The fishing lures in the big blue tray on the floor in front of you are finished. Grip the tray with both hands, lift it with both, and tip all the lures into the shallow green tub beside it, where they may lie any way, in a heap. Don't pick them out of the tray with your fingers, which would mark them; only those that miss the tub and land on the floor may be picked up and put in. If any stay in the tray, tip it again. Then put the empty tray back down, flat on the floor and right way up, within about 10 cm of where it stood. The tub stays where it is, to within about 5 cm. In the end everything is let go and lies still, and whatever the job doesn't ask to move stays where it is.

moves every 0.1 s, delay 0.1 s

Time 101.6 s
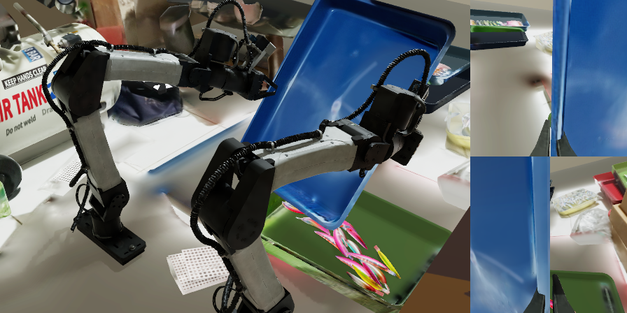C533 R586631472546537581580522444006 L529640532589538527537477410005

R474503535491496507494 L463504520490497508495
R481498525494497504494 L474500513493498504495
R482498524494497503494 L475500513493498504495
R481498526494498503494 L475500515493498503495
R477500533493497503494 L470501521493497504495
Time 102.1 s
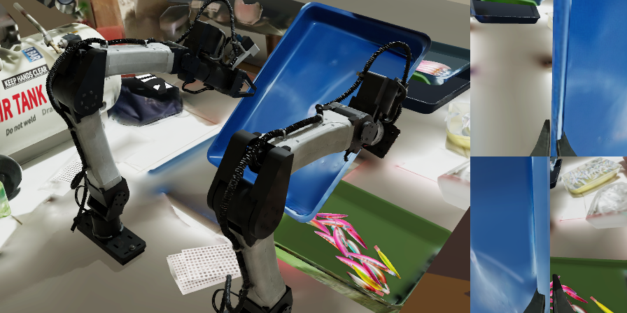C533 R575639484535552578579528445006 L515645540580554526545473415005

R484497525495498501494 L480499515494499502495
R485501523494499502494 L482503515493499502495
R483502525493499502494 L480506517492499503495
R478503532492498502494 L474507522492498503495
R484499525494499500494 L481502516494499501495
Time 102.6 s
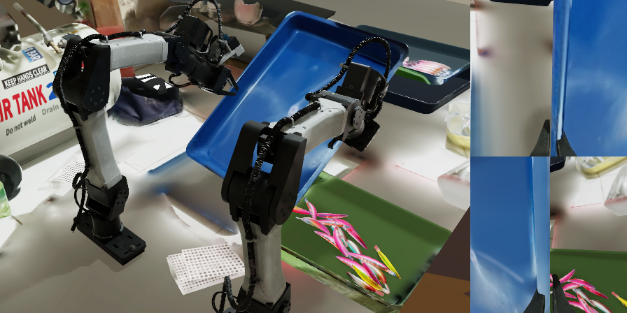C533 R566645495527562574578531446006 L503650548574563523551470419005

R485501523494499500494 L482504515494499501495
R484503524494499501494 L481504517493499501495
R480505532493498502494 L477506522493498502495
R486501525495499500494 L484503516495499500495
R485502523495499500494 L484504515494499500495
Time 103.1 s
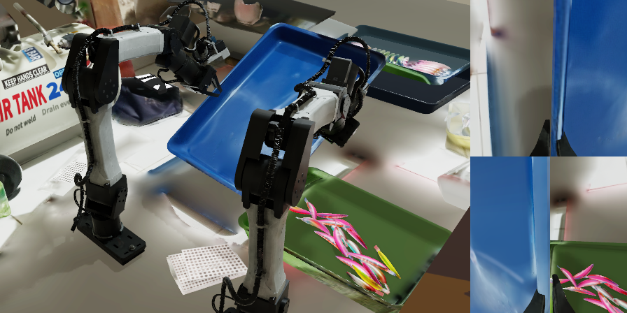C533 R558651503519570569577533445006 L493655555568571520556468423005

R484503524494499500494 L482504518494499500495
R480505532494498500494 L478506523494498501495
R485502526496498499494 L484503517495499499495
R485504523495499499494 L484505515495499500495
R484504524494499499494 L482506518494498500495
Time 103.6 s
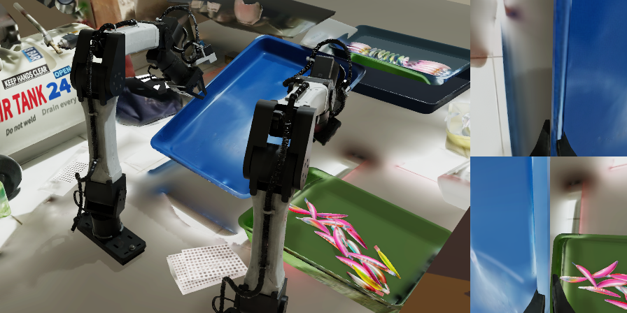C533 R549658512511577563575535444006 L482662561561578514561466428005

R480507531494498500494 L477508523494498501495
R485505524495499499494 L484505516496499500495
R484509521494499499494 L484508514495499500495
R484510521494499500494 L482509516494498501495
R482514528493498501494 L479512521494498502495
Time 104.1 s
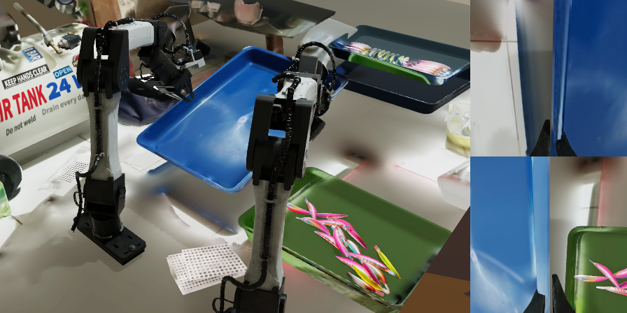C533 R541664520505582557574536443006 L473667568556583510564465432005

R486511522495499499494 L486509515495499500495
R487517518494499500494 L487515511494499501495
R490521515493499501494 L489519510493499502495
R490527519492499502494 L488524514492498503495
R494520515494499500494 L493518511494498501495
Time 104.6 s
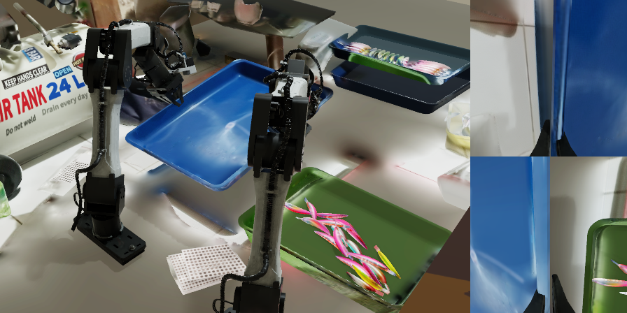C533 R533675528496587549572536441006 L464676574548588502568464436005

R495523511494499500494 L495521506495499501495
R496525510495499499494 L497523505495499500495
R497532513494499500494 L496530508495498501495
R500526511496499498494 L499525508496499499495
R502528510497499497494 L502527507497499498495
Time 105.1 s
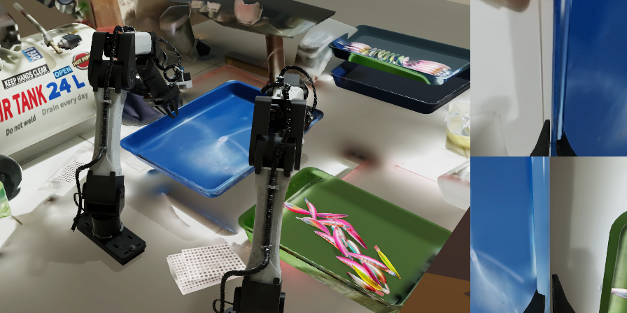C533 R528689529488591540570536438006 L459689575541591494572464441005

R504529510498499496494 L505527507499499497495
R506528510499499496494 L506526508500499497495
R506535510500499496494 L506532507500499497495
R506538507500499496494 L507536505500499497495
R507533506500499495494 L507531504501499496495
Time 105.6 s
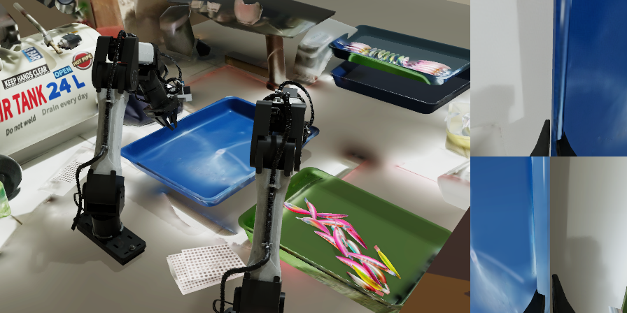C533 R527699530486592537569536437006 L458699576538592491573464441005

R508526507501499494494 L508526504501499496495
R509511508502499494540 L509511505502498495540
R509502505500499494540 L508503502500498495540
R512490497499500493537 L505487499499497493537
R517479488498501491511 L503472494496496490513
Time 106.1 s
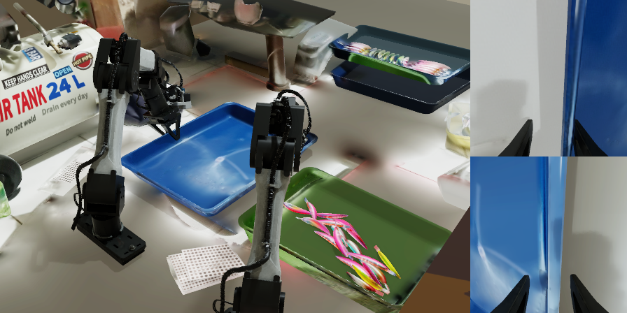C533 R525701532482590540569541440050 L455704579532595496573472437049

R520463477500503488506 L495454492498495486506
R520447466502505486500 L488437490501493483500
R517445460503507484500 L484428485503492481500
R516452463504508482500 L488422481505491479500
R515471471500508483500 L501432478503494479500
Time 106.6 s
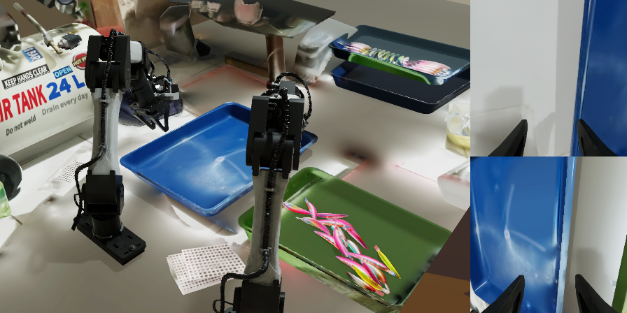C533 R523683524484586548570544443056 L445693580533595501574475438055

R516484479498508485500 L510448474499496479500
R521497487496509487500 L518468476495497480500
R524506488494509488500 L521478479494497481500
R525507490494508488500 L522480482495496482500
R525507490495508488500 L522480484495496482500
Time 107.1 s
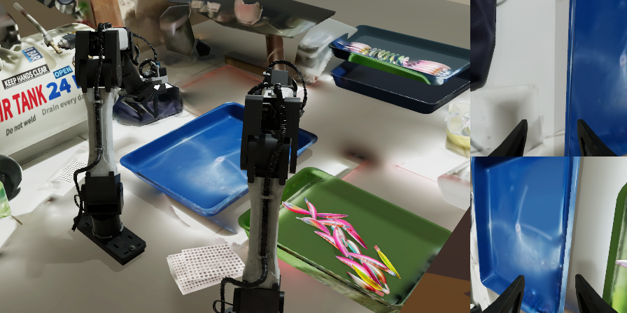C533 R521675520488585552571544445056 L441683577536593506574476437055

R524507490495507488500 L521479485496495483500
R524506491495507489500 L521478486496495483500
R522503493496507489500 L520479488497495484500
R520503493496506491500 L518482493498496485500
R516502494497505492500 L517488496498497487500
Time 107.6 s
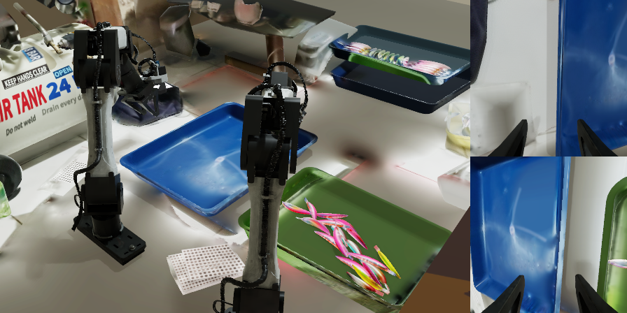C533 R523677519493586550571540442056 L442680574540591505574471439055

R512501495497503494500 L515494499498498489500
R508499497499502496500 L512497500499499492500
R505499499 L509498501500500494500
R502498501 L506499501500501496500
L503500501
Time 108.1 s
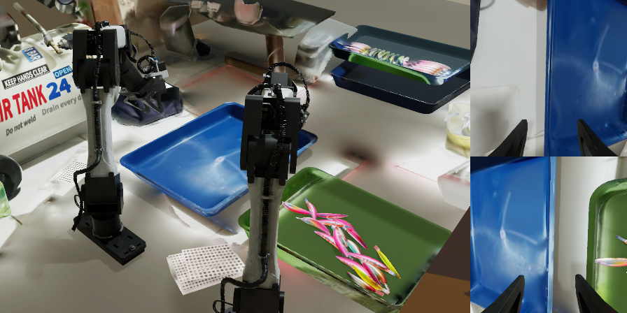C533 R526677518500588548571534438056 L446677573549587505572463442055

L501501501
L500502501
L499502501
L499502501
L499502501
L499502501
L499502501
L499502501
L499502501
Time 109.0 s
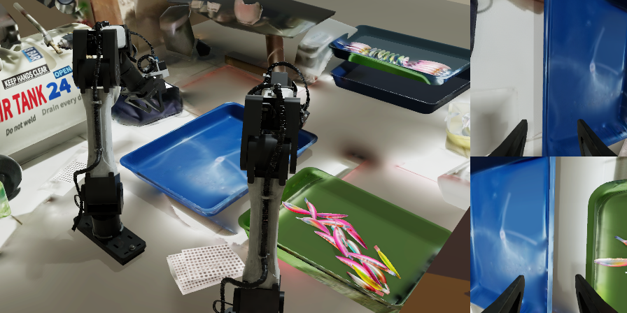C533 R526677518500588548571534438056 L447677573550587505571462441055

L499502501
L499502501
L499501501
L499501501
hold
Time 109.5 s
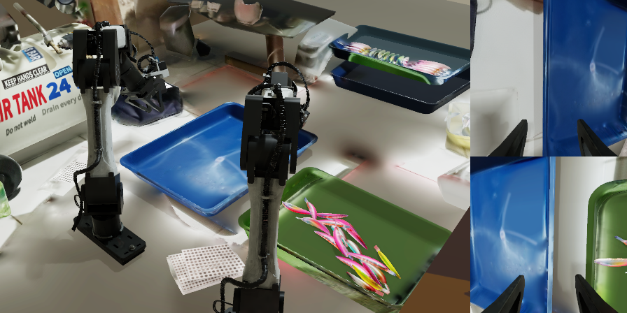C533 R526677518500588548571534438056 L446677573550587505571462441055

hold
hold
hold
hold
hold
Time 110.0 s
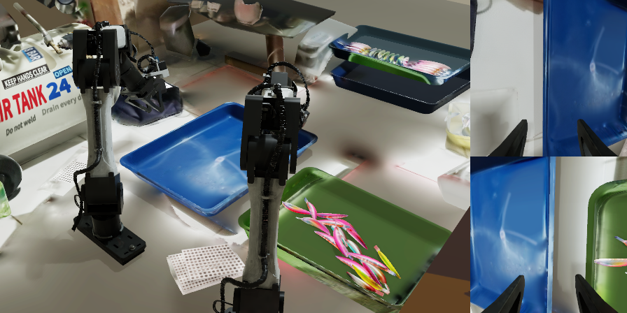C533 R526677518500588548571534439056 L446677573550587505571462441055

hold
hold
hold
hold
hold
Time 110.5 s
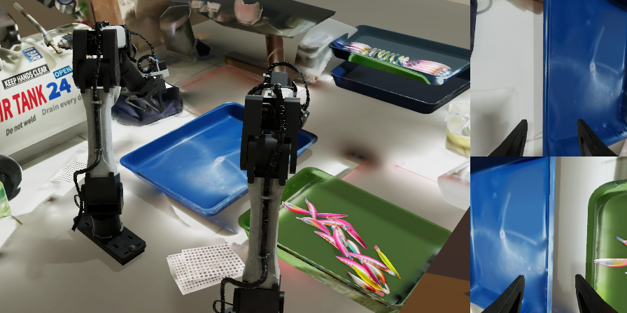C533 R526677518500588548571534439056 L446677573550587505571462441055

done
